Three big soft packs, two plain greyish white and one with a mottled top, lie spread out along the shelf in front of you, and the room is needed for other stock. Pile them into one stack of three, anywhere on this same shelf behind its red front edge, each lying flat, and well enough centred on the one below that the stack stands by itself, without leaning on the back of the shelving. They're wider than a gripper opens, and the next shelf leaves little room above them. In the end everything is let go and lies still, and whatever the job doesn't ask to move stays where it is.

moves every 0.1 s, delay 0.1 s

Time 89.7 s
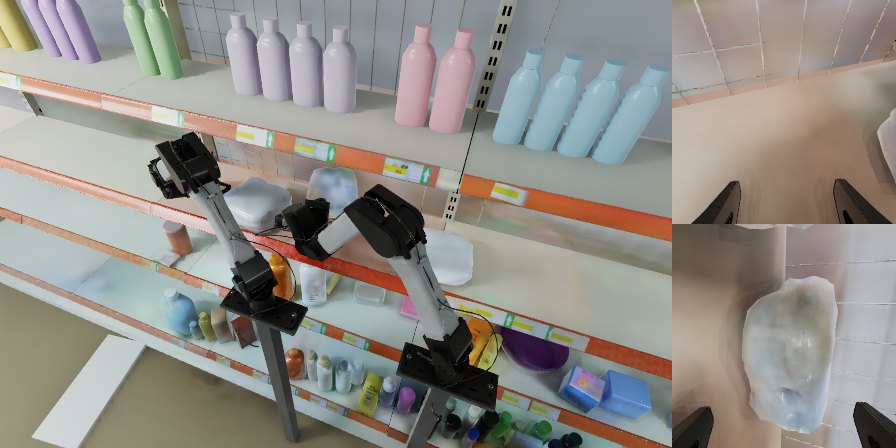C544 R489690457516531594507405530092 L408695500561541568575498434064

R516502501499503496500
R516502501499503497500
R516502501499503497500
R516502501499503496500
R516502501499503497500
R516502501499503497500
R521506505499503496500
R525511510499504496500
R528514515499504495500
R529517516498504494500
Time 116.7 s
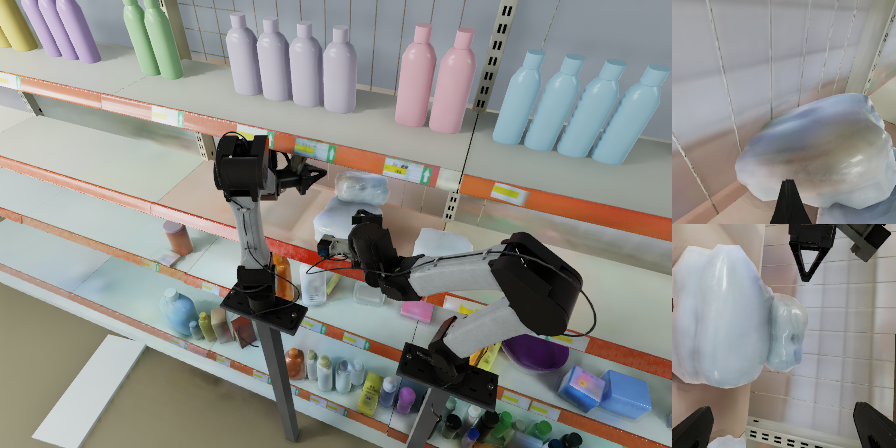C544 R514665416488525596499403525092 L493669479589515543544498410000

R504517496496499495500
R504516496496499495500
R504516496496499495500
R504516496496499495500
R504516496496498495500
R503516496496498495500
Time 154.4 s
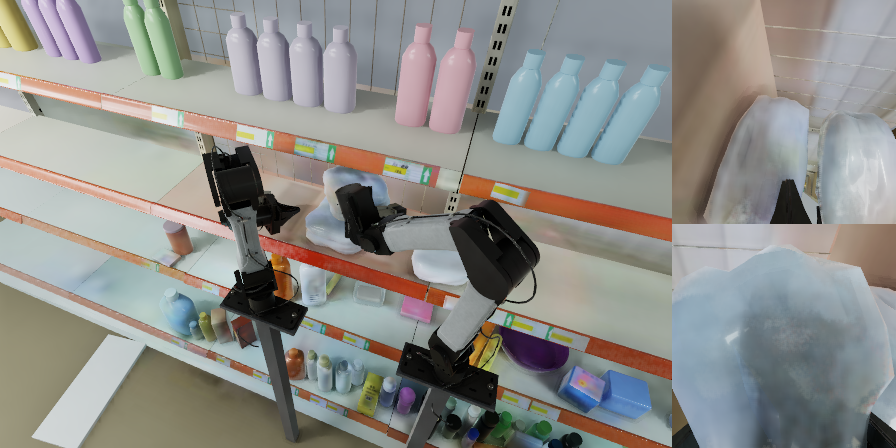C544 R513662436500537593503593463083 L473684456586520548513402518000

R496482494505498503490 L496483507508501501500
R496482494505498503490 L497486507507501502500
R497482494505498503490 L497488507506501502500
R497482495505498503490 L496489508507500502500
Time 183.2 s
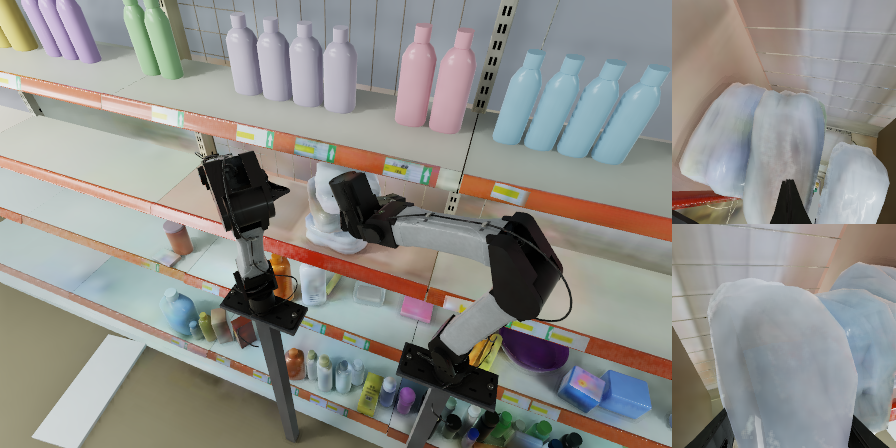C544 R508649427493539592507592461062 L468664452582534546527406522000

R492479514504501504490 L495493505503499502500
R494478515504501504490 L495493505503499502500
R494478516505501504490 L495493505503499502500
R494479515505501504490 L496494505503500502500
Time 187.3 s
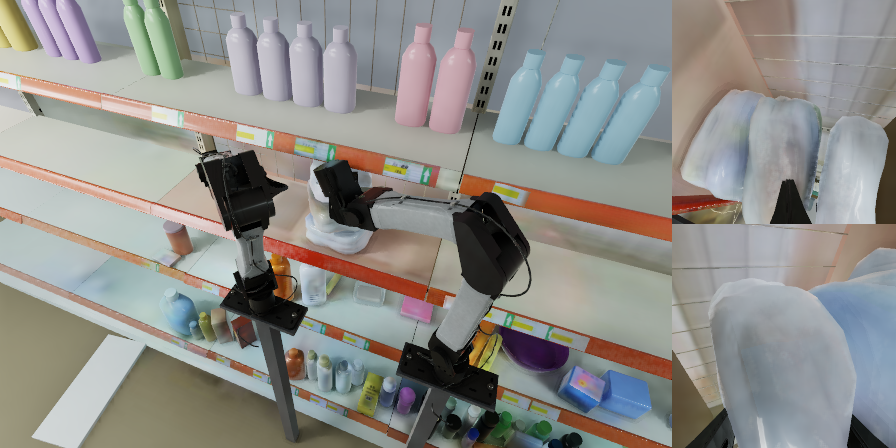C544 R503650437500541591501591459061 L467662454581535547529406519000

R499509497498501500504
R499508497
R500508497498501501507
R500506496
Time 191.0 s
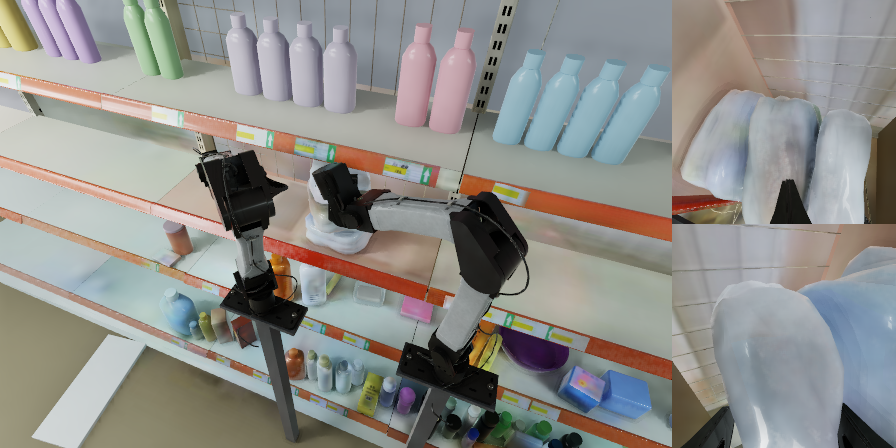C544 R503652437501542591500591458065 L467662454581535547529406519000

hold
hold
R500500497500500499509 L498500499500499500514
R500500495500500499508 L496500498500499500513
R501498491500499500507 L494500498500498500523
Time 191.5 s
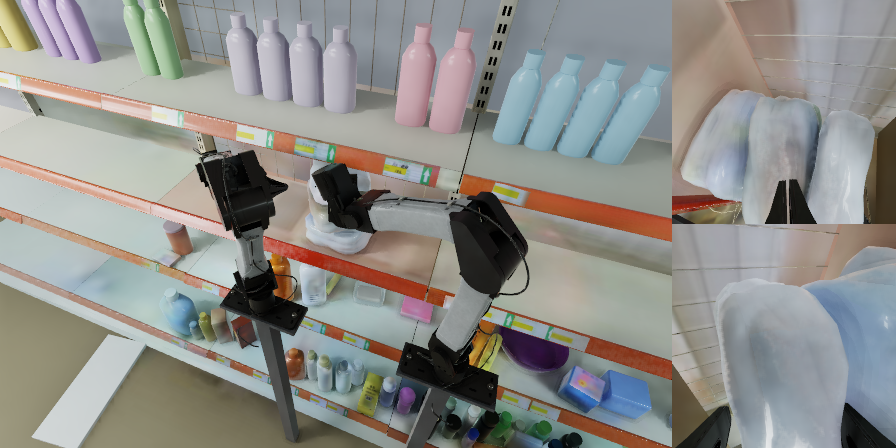C544 R503652436500542591500591458071 L466662453581535547528406520008

R503496488 L493500498501498501514
R504494486 L493499499502499501520
R503493485 L493499499502499501513
R504493483503500500505 L493499500503499501519
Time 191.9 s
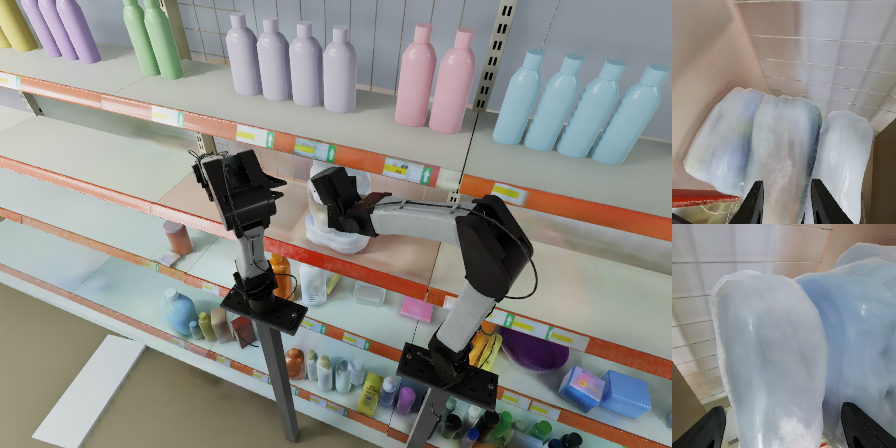C544 R502652432498543590502590457076 L465663452580535548527406523036

R506493482503500500505 L493499499503499501514
R509491478504497499508 L494499499503499501520
R510490475505496499506 L493498499503499502514
R513491473505495498507 L494498499503499501520
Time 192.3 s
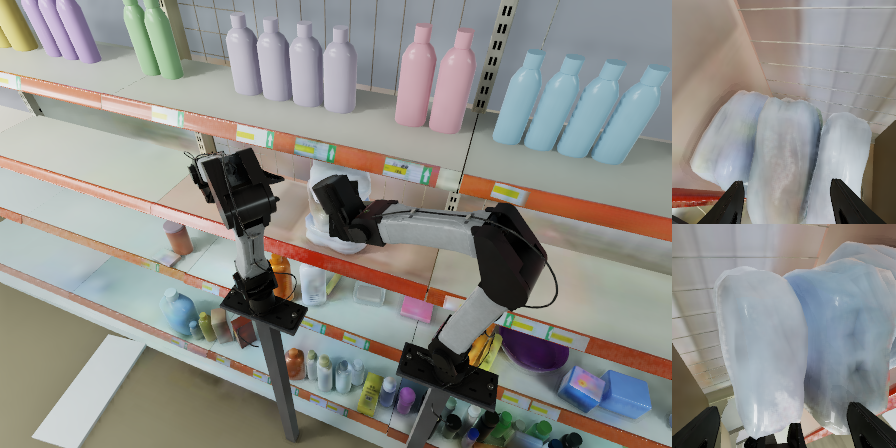C544 R503652424494542591503591458084 L462663452579535550527406523062

R513492476505495497500 L494498499503499501514
R513493481505496497500 L495499500503500501507
R511495485504497497500 L496498500503500501514
R510497489503498497500 L497498501503500501514
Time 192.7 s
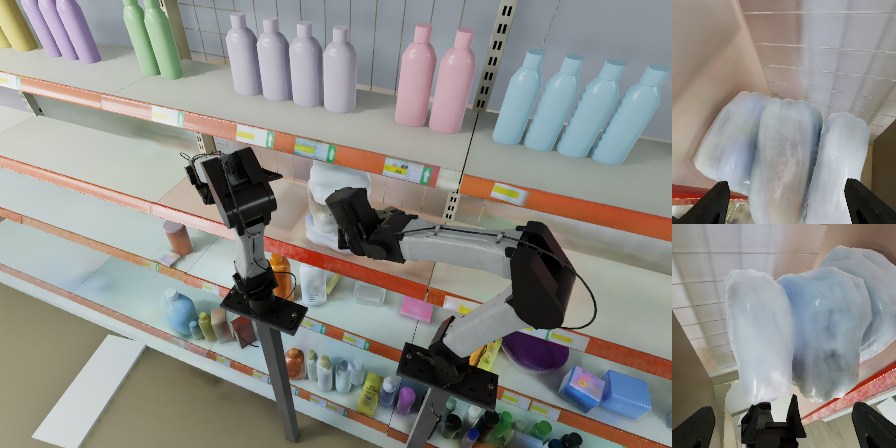C544 R506650416488539591505592462090 L461663451578535551527406523082

R509497491503499497500 L497498500503500501506
R508498492503499497500 L497498500
R507499493502499497500 L497498500
R508499494502499496500 L498498501503500501500
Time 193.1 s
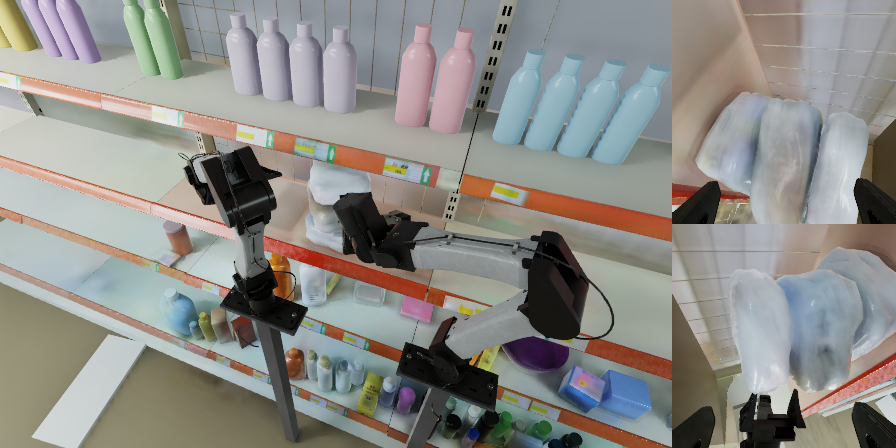C544 R508649412485537592506593464090 L460663451578535552527406523091

R508499494502500496500 L498498501
R507500494502500496500 L498498500
R505500497502500497500 L498498500
R505500499501501497500 L499498501
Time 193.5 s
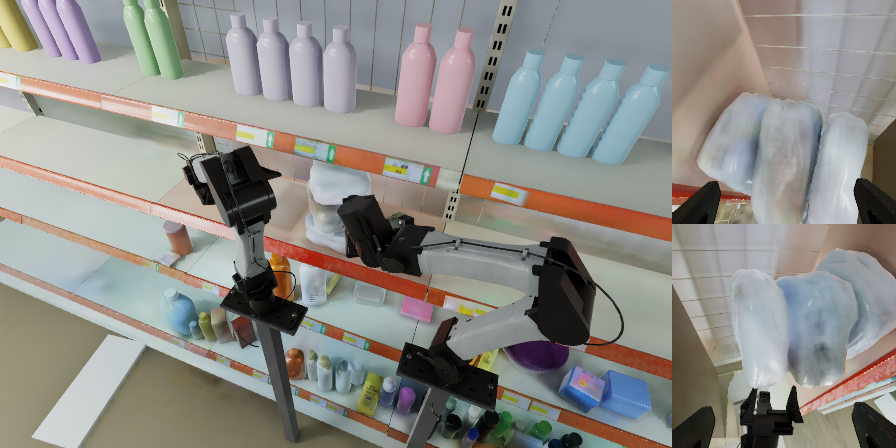C544 R509649410484536592507593465090 L460663451578535552527406523091

R504500501501501497500 L499498501
R503499501501501497500
R503498501501501497500
R503498501501501497500
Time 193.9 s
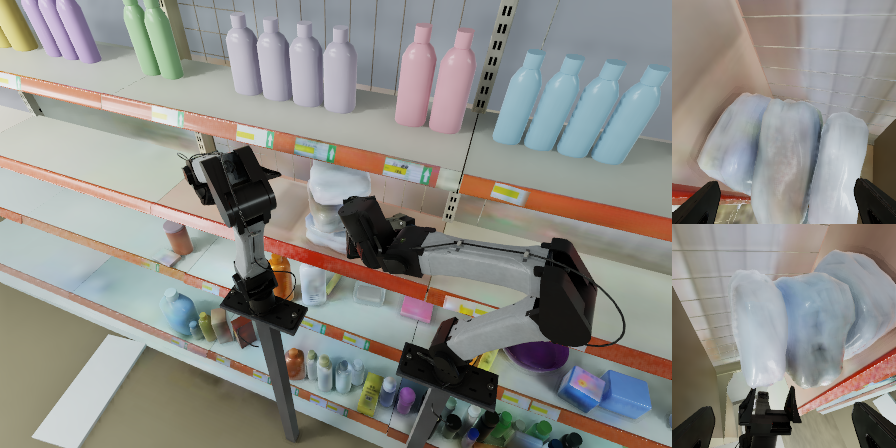C544 R509649409484536592507593464090 L460663451578535552527406522091

R503498501502501498500
R502497502
R503497501
R502497502
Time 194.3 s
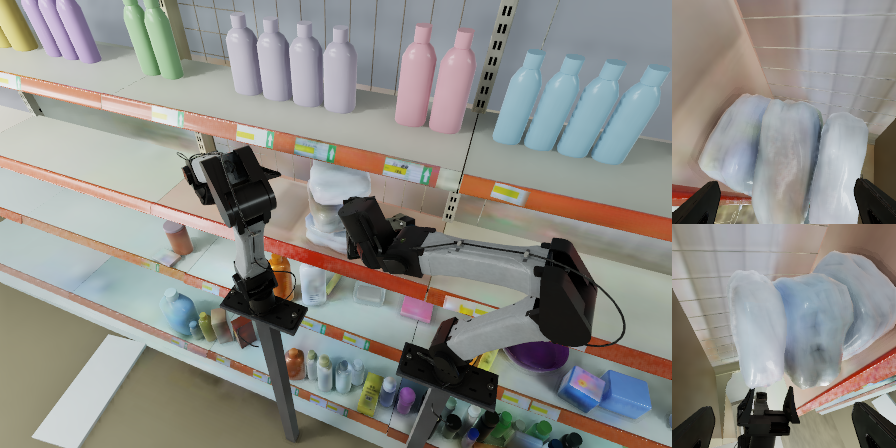C544 R510650409484537592508593464090 L460663451578535552528406521091

R502498502
R502498502
R503498501
R503498501501501497500
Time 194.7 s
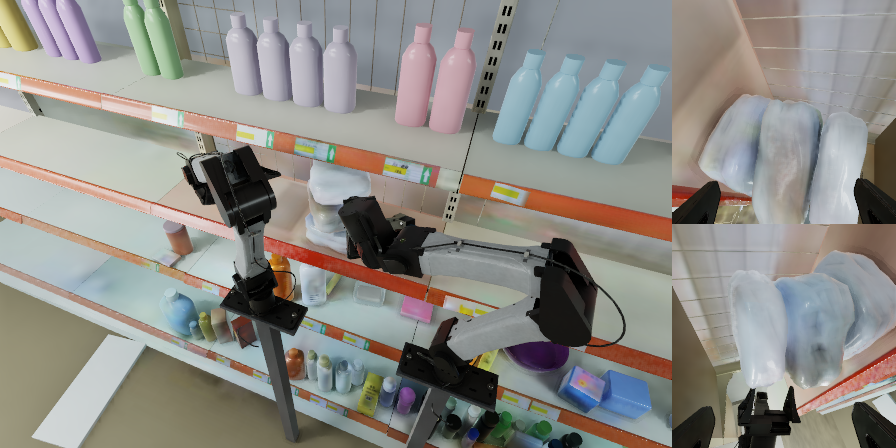C544 R510649409484536592507593464090 L460662451578535552528406521091

R503498502501501497500
R502498502
R502497502
R502497502
R502497502
R502497502
R502497502
R502497502
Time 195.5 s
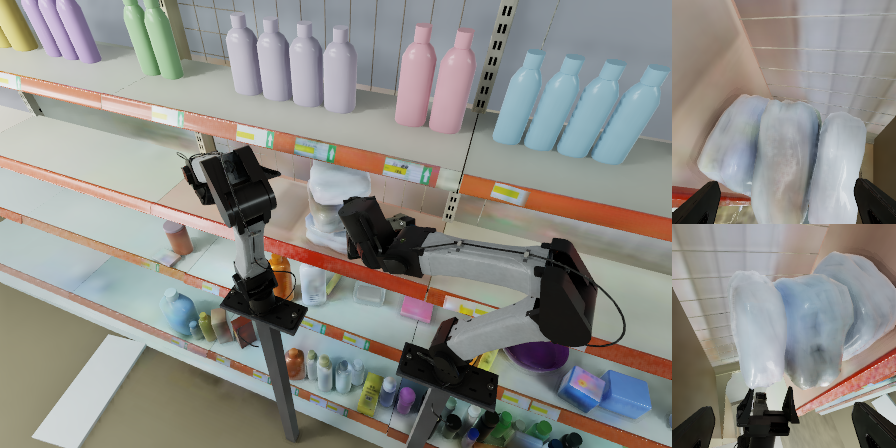C544 R510649409485536592508593464090 L460662451578534553528406521091

R501498501
R501498501
R500498501
R500498501
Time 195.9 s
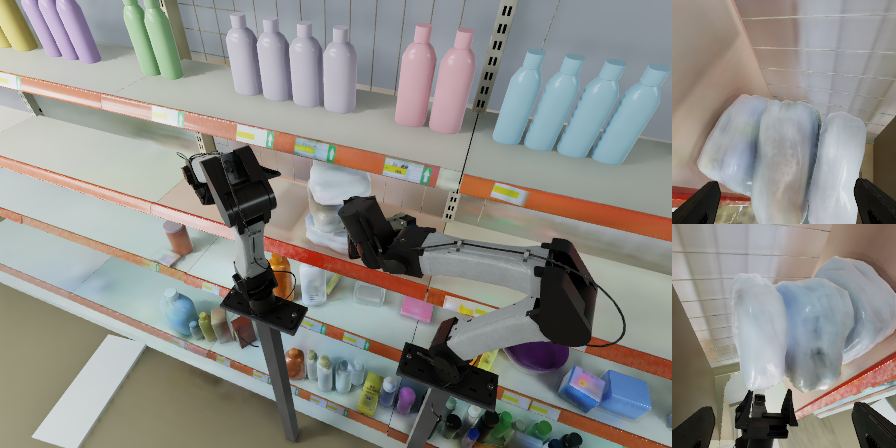C544 R510649410486536592510593465090 L460662451578534553528406521091

R499498501
R499498501
R499498501
R499498501
R499498501
R499498501
R499498501
R499498501
R499498501
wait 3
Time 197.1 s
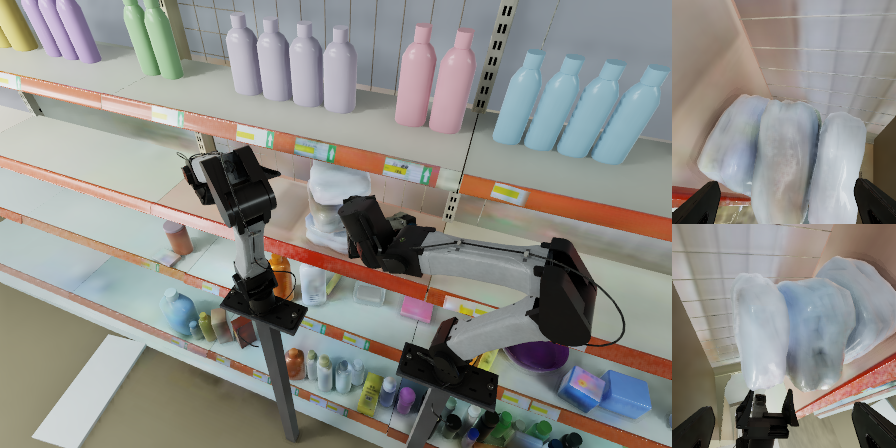C544 R510649410486536592510593465090 L460662451578534553528406521091

hold
hold
hold
hold
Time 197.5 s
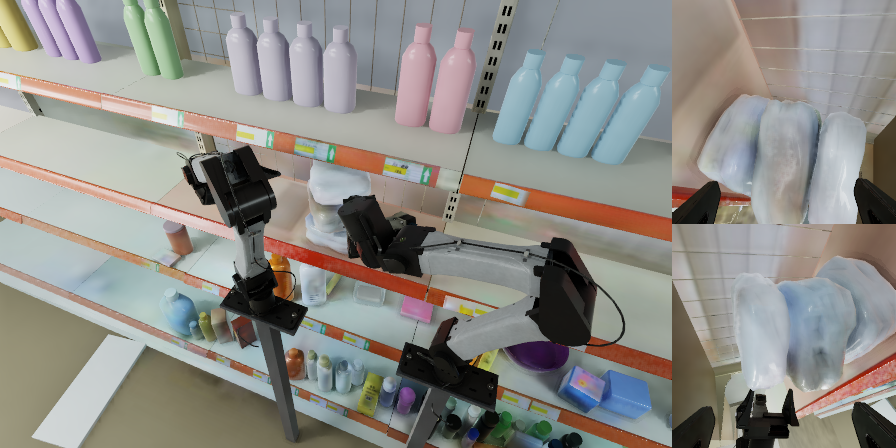C544 R510649410486536592510593465090 L460662451578534553528406521091

done
